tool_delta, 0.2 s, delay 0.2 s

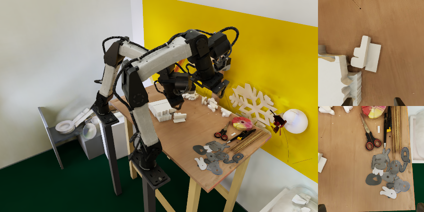R 207 430 745, 37 89 28, 59 1 -81, 94. L 89 608 905, 28 90 32, 35 21 -91, 42. Camera 740, 0 56 83, 100 0 0

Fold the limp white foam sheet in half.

R500500500500500500501 L502502499500501499501
